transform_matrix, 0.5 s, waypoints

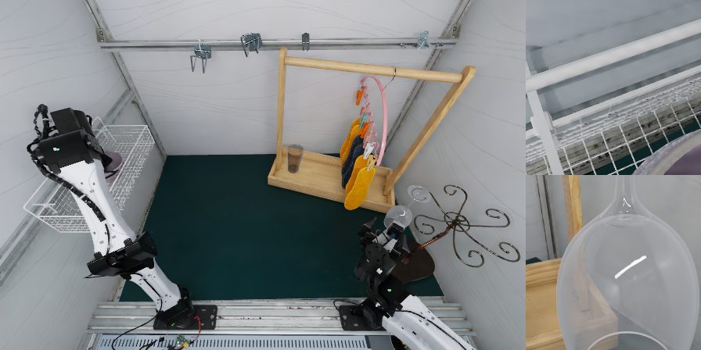R 216 -357 200, 76 -64 -3, -64 -76 -3, 91. L 281 545 399, 30 63 -72, 93 -35 8, 16. Camera -130 40 866, 66 1 -75, 0 -100 -1
right matrix: -0.001 -0.644 0.765 0.216 -0.042 -0.764 -0.644 -0.357 0.999 -0.033 -0.026 0.200; gripper: 0.091
left matrix: 0.202 0.933 0.298 0.281 0.696 -0.350 0.627 0.545 0.689 0.081 -0.720 0.399; gripper: 0.016

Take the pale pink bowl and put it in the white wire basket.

right matrix: 0.026 -0.671 0.741 0.212 -0.022 -0.742 -0.671 -0.361 0.999 0.001 -0.034 0.189
left matrix: 0.095 0.948 0.305 0.284 0.739 -0.272 0.616 0.547 0.667 0.167 -0.726 0.397; gripper: 0.009
